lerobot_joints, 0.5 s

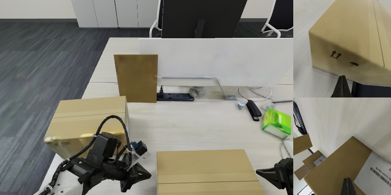R joints -60 94 69 -81 -41 -2, 212 -376 134, 46 50 -73, -73 -25 -64, 0. L joints -23 66 35 -21 50 19, 191 8 130, 5 -86 -52, -88 -28 38, 0. Camera 4 -4 693, 71 3 -71, 3 -100 -1
{"right_j1.pos": -59.7, "right_j2.pos": 94.0, "right_j3.pos": 69.1, "right_j4.pos": -80.6, "right_j5.pos": -40.8, "right_j6.pos": -1.6, "right_grip.pos": 0, "left_j1.pos": -23.2, "left_j2.pos": 66.3, "left_j3.pos": 34.5, "left_j4.pos": -21.4, "left_j5.pos": 50.1, "left_j6.pos": 19.3, "left_grip.pos": 0}

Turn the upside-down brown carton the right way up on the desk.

{"right_j1.pos": -58.1, "right_j2.pos": 94.2, "right_j3.pos": 70.6, "right_j4.pos": -81.5, "right_j5.pos": -35.9, "right_j6.pos": 0.1, "right_grip.pos": 0, "left_j1.pos": -25.0, "left_j2.pos": 63.8, "left_j3.pos": 29.7, "left_j4.pos": -11.6, "left_j5.pos": 47.4, "left_j6.pos": -0.1, "left_grip.pos": 0}
